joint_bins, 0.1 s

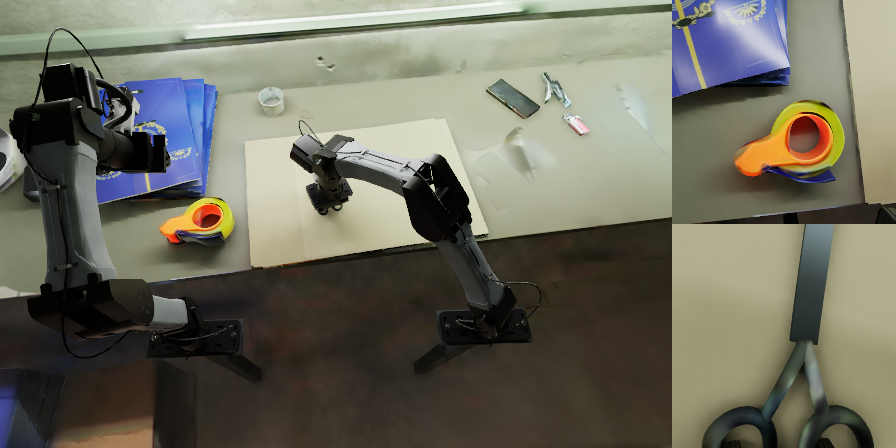R joints 48 135 111 -60 3 25, 329 19 25, 11 4 -99, 38 -93 0, 34. L joints 12 78 98 -84 6 11, 276 374 303, 44 0 -90, 0 -100 1, 92. Camera -189 24 902, 46 -2 -89, -4 -100 0

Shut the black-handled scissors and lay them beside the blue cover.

128 129 133 124 128 128 92 126 127 126 129 127 125 243
